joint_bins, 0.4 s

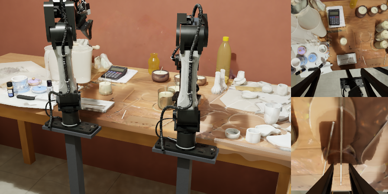R joints 15 86 41 -40 1 18, 234 -161 16, 9 0 -100, -4 -100 0, 35. L joints 31 74 92 -84 17 32, 244 309 300, 48 -5 -87, -8 -100 1, 94. Camera -957 -442 602, 86 33 -38, 36 -93 0

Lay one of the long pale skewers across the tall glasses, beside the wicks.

127 128 128 128 128 127 92 128 128 128 128 128 128 255
